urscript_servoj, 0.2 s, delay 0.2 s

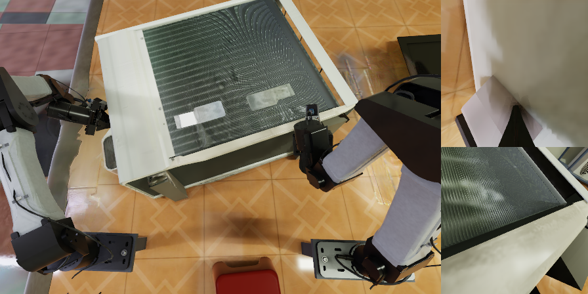R joints 24 123 25 50 37 6, 343 -268 271, 74 -33 -59, -11 -92 37, 0. L joints 29 168 118 -74 47 12, 391 382 205, 2 -82 -57, 52 -48 71, 0. Camera 54 0 887, 36 2 -93, 3 -100 -1
servoj([0.4164, 2.1422, 0.4355, 0.8797, 0.6420, 0.0962]) # right
rq_move(255) # right
servoj([0.4986, 2.9237, 2.0589, -1.2886, 0.8237, 0.2037]) # left
rq_move(255) # left

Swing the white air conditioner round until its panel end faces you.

servoj([0.3413, 2.1355, 0.4382, 0.9287, 0.7897, 0.0631]) # right
servoj([0.4388, 2.9516, 1.9493, -1.2916, 0.8472, 0.1971]) # left
